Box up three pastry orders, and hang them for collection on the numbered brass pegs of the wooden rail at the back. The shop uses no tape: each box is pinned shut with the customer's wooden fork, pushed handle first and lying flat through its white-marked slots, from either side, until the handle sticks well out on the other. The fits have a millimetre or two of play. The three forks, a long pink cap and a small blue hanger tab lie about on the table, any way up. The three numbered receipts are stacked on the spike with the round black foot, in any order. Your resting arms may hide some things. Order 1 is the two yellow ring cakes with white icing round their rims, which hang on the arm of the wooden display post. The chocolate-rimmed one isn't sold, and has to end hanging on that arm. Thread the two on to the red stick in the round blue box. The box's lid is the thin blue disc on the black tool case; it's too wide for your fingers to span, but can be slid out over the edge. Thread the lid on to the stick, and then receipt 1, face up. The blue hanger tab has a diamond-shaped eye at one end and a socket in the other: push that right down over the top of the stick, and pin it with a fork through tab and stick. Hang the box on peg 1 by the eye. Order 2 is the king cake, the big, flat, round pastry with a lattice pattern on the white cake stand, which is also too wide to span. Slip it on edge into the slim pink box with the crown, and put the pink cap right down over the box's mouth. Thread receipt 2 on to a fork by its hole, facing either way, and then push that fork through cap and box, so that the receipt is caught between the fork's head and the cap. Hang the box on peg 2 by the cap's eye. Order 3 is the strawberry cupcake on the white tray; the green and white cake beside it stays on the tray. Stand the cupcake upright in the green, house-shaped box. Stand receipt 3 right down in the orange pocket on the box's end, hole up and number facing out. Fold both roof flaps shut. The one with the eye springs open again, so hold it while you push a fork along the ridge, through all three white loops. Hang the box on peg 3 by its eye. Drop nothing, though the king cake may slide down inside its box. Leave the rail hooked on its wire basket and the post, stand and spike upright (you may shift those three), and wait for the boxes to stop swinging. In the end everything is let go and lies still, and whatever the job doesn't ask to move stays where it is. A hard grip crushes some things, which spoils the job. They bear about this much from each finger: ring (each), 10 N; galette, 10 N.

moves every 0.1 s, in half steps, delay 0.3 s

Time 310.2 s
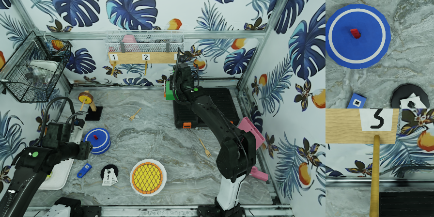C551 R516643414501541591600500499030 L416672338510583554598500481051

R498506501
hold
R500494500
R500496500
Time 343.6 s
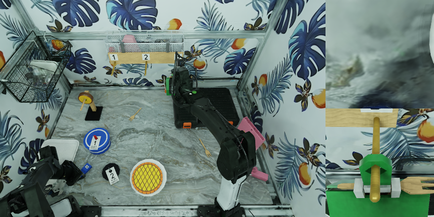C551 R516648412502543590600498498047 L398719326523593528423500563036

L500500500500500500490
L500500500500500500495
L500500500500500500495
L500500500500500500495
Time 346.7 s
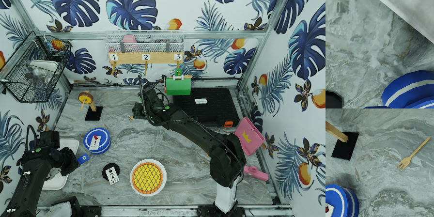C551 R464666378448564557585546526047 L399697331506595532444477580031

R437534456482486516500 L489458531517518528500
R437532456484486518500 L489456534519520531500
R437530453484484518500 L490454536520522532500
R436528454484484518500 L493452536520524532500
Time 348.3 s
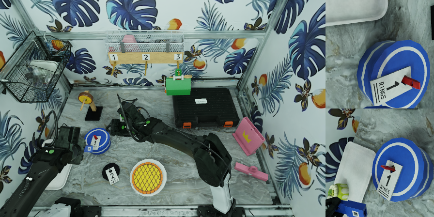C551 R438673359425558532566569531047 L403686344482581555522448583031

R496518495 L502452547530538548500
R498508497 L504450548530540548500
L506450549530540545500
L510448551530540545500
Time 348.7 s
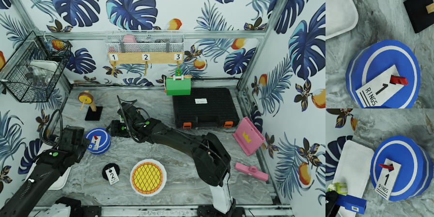C551 R438676358425559531566569530047 L405685348479573565548450572031

L511448550533540545500
L513446548533540545500
L514446547533542545500
L517442548533542542500
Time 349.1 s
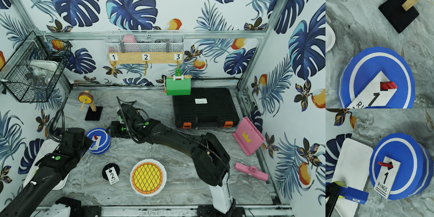C551 R437676358425559530566569530047 L406684353481565574570457556031

L520442548535544541500
L520442548535544541500
L519440546535544541500
L520438545535544541500
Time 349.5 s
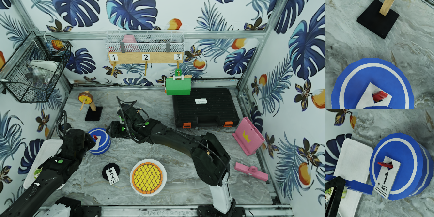C551 R437676358425559530566569530047 L408683357485556581588469537031

L522442544535544541500
L522446544535544541500
L517452540533536535500
L511456537532528528500
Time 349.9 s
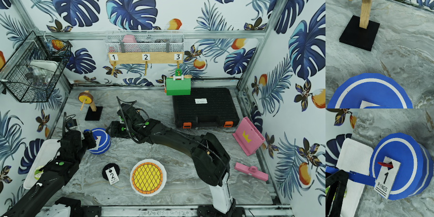C551 R437676358425559530566569530047 L409682361494547588597484516031

L508462529528518519500
L505468522524510511500
L504468518522506508500
L500470516519504505500
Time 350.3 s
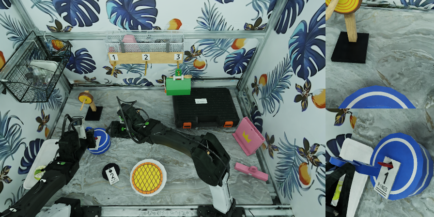C551 R437676358425559530566569530047 L410683365500542591600497501031

L498472514518502504500
L499476511515500503500
L500478510514502502500
L500472510514500502500
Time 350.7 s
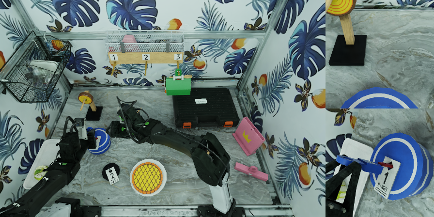C551 R437676358425559530566569530047 L410685365501541591600500499031

L501466512516500500500
L501464512517500502500
L500464513517500502500
L500464513517500502500
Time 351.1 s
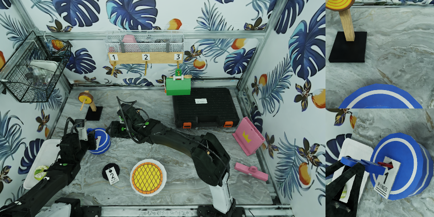C551 R437676358425559530566569530047 L410686365501542591600500499031

L501466512514500502500
L502470509513500500500
L502480506508502501500
L500486503
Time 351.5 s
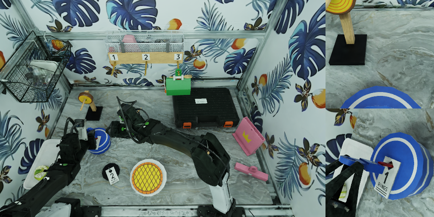C551 R437676358425559530566569530047 L410684366501539592600500498031

L501492502
hold
hold
L503498500
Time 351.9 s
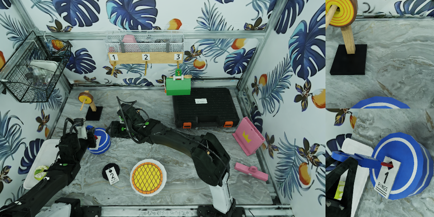C551 R437676358425559530566569530047 L410682367502536593600501498031

L504502502499504498500
L504508502
L502514503497506500500
L500518503494504499500
L497524502493502501500
L498522501493500501500
L497518500
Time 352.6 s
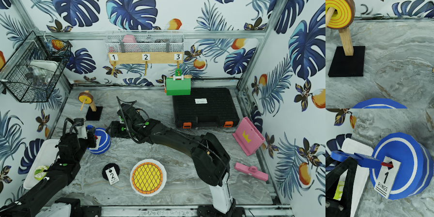C551 R437676358425559530566569530047 L411682367503535594600501496031

L497514500
L497514500
L497514500
L497514500
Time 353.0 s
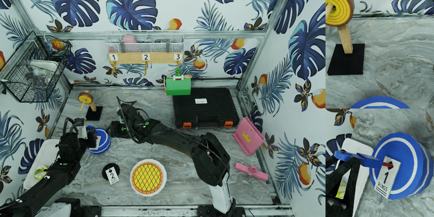C551 R437676358425559530566569530047 L411683367503536593600501496031

L497512500
L497508500
L499506498
L500504500
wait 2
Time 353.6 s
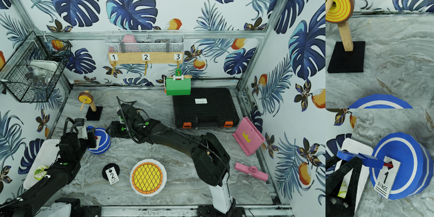C551 R437676358425559530566569530047 L410684367503538593600501496031

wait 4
L500500500502500499500
L500504500
L500508500
L500510500
L500510500
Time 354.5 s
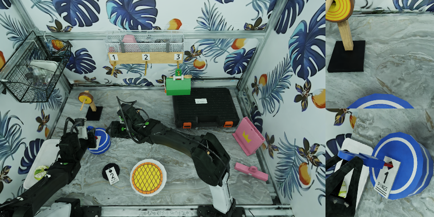C551 R437676358425559530566569530047 L410685367503537593600501496031

L500508500
L502510499
L500506500
hold
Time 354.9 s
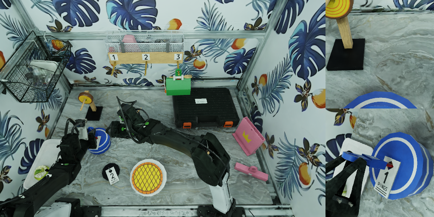C551 R437676358425559530566569530047 L410687367503538592600501496031

hold
hold
hold
hold
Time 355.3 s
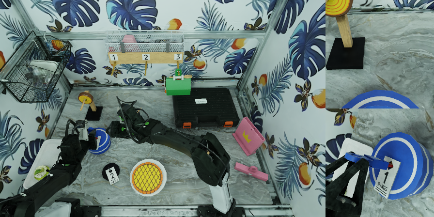C551 R437676358425559530566569530047 L410687367503537593600501496031

hold
L501500502
L501498504504500499500
L501506504
L500512503
L501514502
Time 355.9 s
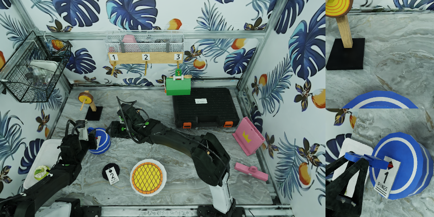C551 R437676358425559530566569530047 L410687367503537593600501496031

L501510502
L500504503503500500500
L500504503
L501504502
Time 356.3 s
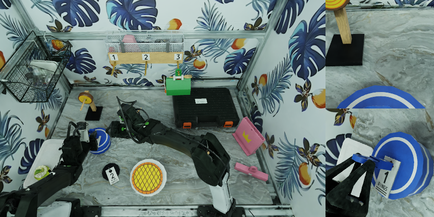C551 R437676358425559530566569530047 L410691367503537593600501496031

L500510500
L500514497497500500500
L500510497
L500510497
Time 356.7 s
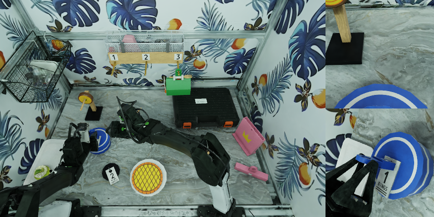C551 R437676358425559530566569530047 L410693367503537593600500496030

L500510497
L500510497
L500510497
L500510497
L500510497
L500510497
L500510497
L500510497
L500510497
L500510497
L500510497
R511472501503502513500 L500508497496500501518
R523442500507502525500 L500508497497500500518
R526438500507502528500 L500502500500500500512
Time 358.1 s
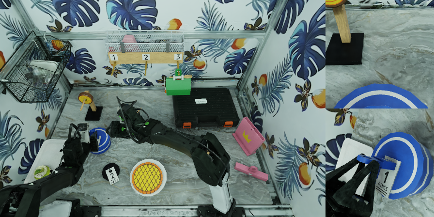C551 R437676358425559530566569530047 L410693367503536593600500496030

R545450495506502531500 L499492488498500501500
R563474496502504532500 L500494474493500501500
R568502492497504525500 L499496470491500502500
R569504491497504525500 L499472473
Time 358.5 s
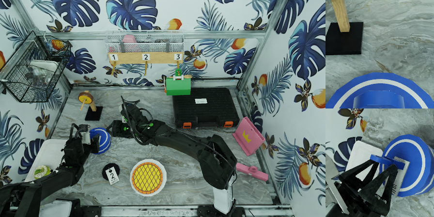C551 R440667356419549533558574532047 L410697366503542591600501496047

R568496489498504527500 L499456476
R578498482498504527500 L498434478501500502500
R582500484498504527500 L503410495507502499500
R580506482497504525500 L507406502507504499500
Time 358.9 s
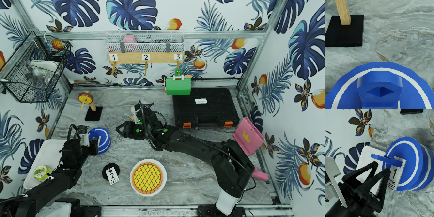C551 R453670354416542534552580528047 L410696361503547588600501496047

R578514482496502524500 L512410506506506501500
R553512486496500518500 L511432504504506502500
R548510487498500517500 L522432518507510502500
R552510485498502517500 L532428534508516504500
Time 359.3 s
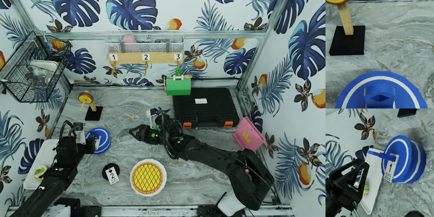C551 R467671352414535537545586524047 L410683360504544590600501495047

R562518482497504515500 L539416546509520505500
R559514484496504514500 L548430561508526507493
R548510487497502512500 L556450568503530508493
R540508489499500511500 L557472569501530507500
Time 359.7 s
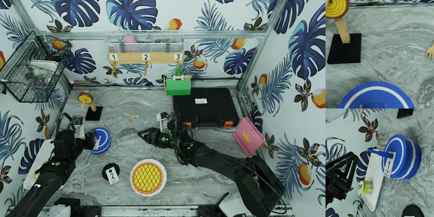C551 R476673350413530539540589521047 L413676364507546589600501491047

R534512491497500510500 L560484570501530507500
R528514490498500507500 L562488568501530507500
R525514490498500507500 L564492572502530506500
R518512491 L548478554507522505500
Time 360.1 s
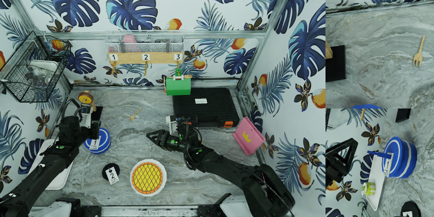C551 R483673349412525541536591519047 L420676374517552584598502479041

R515512493 L547484552508522504500
R513514494 L552488556508524504500
R515518496498502501500 L560502567505526503500
R513520494 L548494554507522502500
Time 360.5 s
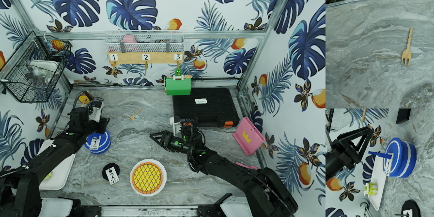C551 R485673348412523541534592519047 L426682381524558578595503468041

R511518494 L546498548507520502500
R509514495 L546504548506522501500
R509514498 L553520555503524500500
R509516498 L547518547503520500500
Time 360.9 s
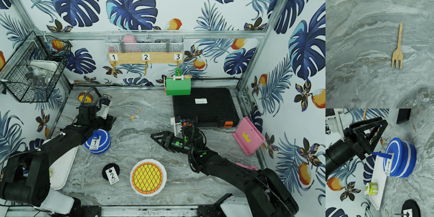C551 R486673348412523542533592519047 L432688388530563571591502460041

R509516498 L546522542504520502500
R506514498 L545516544507518499500
R504506499 L544516547507516499500
L535506538509514498500
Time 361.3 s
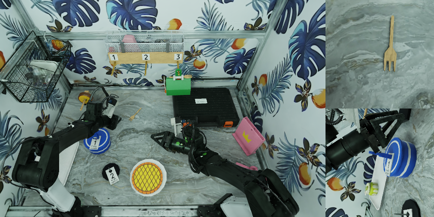C551 R486674348412523542533593518047 L437698392535569564588500453041

L533498538512512499500
L531488539514510499500
L531488542516508498500
L530488538514506499500
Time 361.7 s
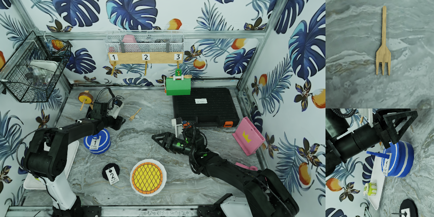C551 R487675348412523543533593518047 L440705395537572559586498449041

L524486534513506497500
L523484533513506497500
L520484532514504499500
L522484531513504497500
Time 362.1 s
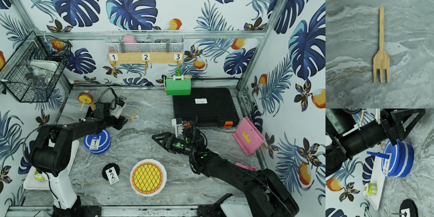C551 R487675348412523542533593518047 L443708398538572559585498447041

L521486527513504497500
L520484528512504499500
L517480525512504499500
L517478525512504499500
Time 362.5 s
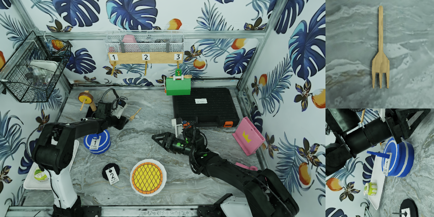C551 R487675348412523542533593518047 L444710399538572558585498447041

L516476523512504499500
L515476522512504499500
L516478520512504499500
L516478520512504499500
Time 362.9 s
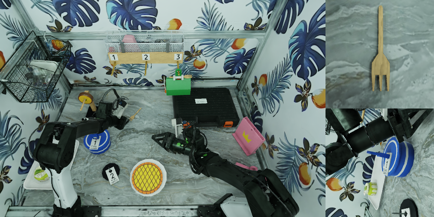C551 R487675348412523542533593518047 L444711400538571558585498447041

L514480517512504499500
L508484514509502498500
L503492508
L501496504
hold
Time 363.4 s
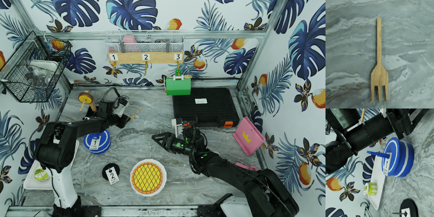C551 R487675348412523542533593518047 L446708402540569561584500446041

hold
hold
hold
L503506508
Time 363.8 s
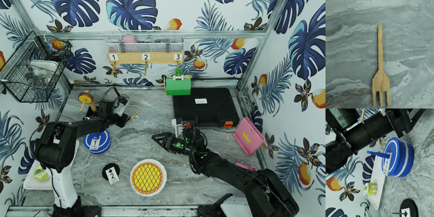C551 R487675348412523542533593518047 L446708403540568562584500445041

L508512517503500500500
L514528524
L519538524
L514530517
L511524517
L508516517
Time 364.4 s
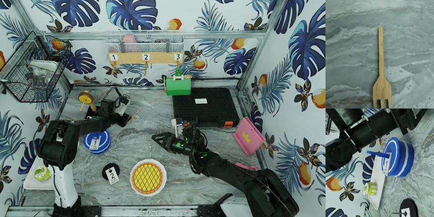C551 R487675348412523542533593518047 L448712405541568562583500445041

L508516519503496500500
L507518515
L504516515
L503514513
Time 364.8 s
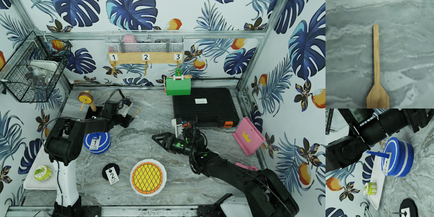C551 R487675348412523542533593518047 L450716407542567561582500443041

L500512513
L500512510
L498512507
L495512504498494501500
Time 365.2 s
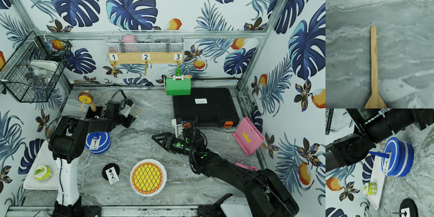C551 R487675348412523542533593518047 L452719409542567561582501443041

L494508502
L494506502
L494504502
L494504502
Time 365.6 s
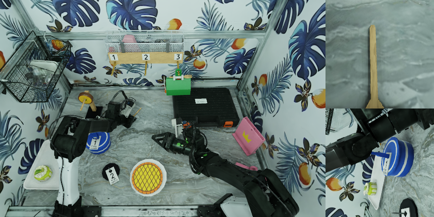C551 R487675348412523542533593518047 L452720410542567561582501443041

L494504502
L493506501
L494506499
L497504500
L499504498
L499504498
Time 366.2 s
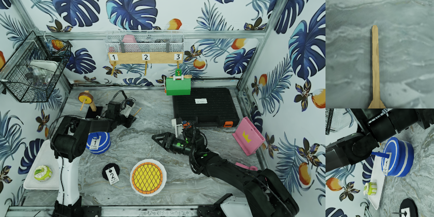C551 R487675348412523542533593518047 L452720410541567562583501444041

L499504498
L499504498
L499504498
L499504498
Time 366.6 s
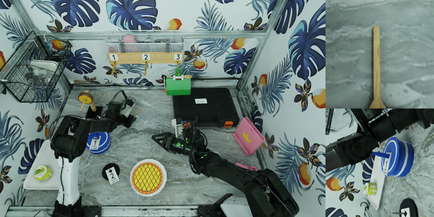C551 R487675348412523542533593518047 L452720410540567562583501445041

L499504498
L499504498
L499504498
L499504498498502501491
L498504497498502501491
L499504496497502500482
L499504496497500500482
L499504496497502500484
L501504494497502500491
L501504494497502500492
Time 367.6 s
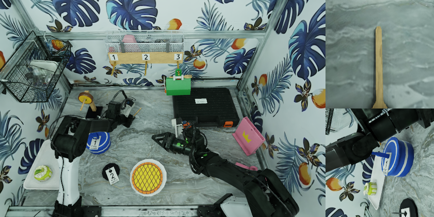C551 R487675348412523542533593518047 L451720410540567562584501445020

L502504493497502500492
L501504494
L501504494
L501504494
L501504494
L501504494
L501504494
L501504494
L501504494
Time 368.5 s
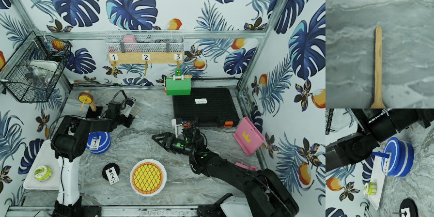C551 R487675348412523542533593518047 L452720410540567562583501445020

L499504496
L499504496
L499504496
L499504496
L499504496
L500480497500500500490
L502458499502500499490
L499442493500500500490
L495426491498498501490
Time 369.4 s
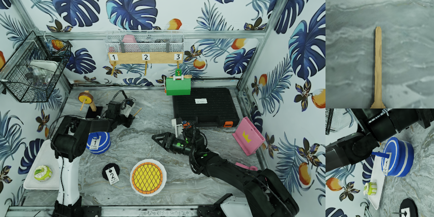C551 R487675348412523542533593518047 L452720410541567562583501444020

L480406481498492501490
L467386475504488502490
L459362464510484500490
L451350454516480500490
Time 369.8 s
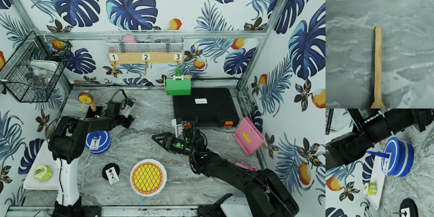C551 R487675348412523542533593518047 L451718405540573555583497444020

L443354443517476502490
L435364437517474502490
L437388440514476502490
L442406446514476502490
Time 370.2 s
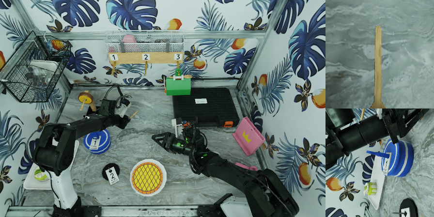C551 R487675348412523542533593518047 L447702393538575554584496447020

L446420451512478503490
L459438474515482503490
L458440472517482502490
L456442466517480502490
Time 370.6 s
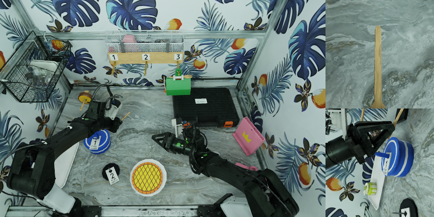C551 R487675348412523542533593518047 L440691379534576555588495452020

L449438451517478502490
L459434474520480502490
L459440474521480501490
L454454468520478502490
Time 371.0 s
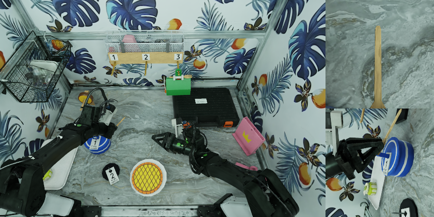C551 R487675348412523542533593518047 L435689369531578554590495456020

L448462450518476504490
L443462448520474502490
L442466449522472503490
L443476453520472502490
